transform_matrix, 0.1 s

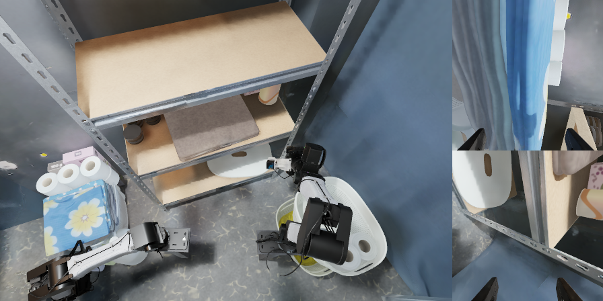R 332 -259 680, 75 11 -66, 65 9 75, 55. L -10 628 396, 91 36 -23, 20 11 97, 73. Camera -123 -11 1549, 47 1 -88, 3 -100 0
right matrix: -0.137 0.652 0.746 0.332 0.991 0.087 0.106 -0.259 0.005 0.753 -0.658 0.680; gripper: 0.055
left matrix: -0.372 0.201 0.906 -0.010 0.928 0.111 0.356 0.628 -0.029 0.973 -0.228 0.396; gripper: 0.073

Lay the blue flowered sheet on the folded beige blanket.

right matrix: -0.139 0.652 0.745 0.332 0.990 0.088 0.107 -0.258 0.005 0.753 -0.658 0.680; gripper: 0.056
left matrix: -0.380 0.200 0.903 -0.010 0.925 0.101 0.366 0.645 -0.018 0.975 -0.223 0.395; gripper: 0.076
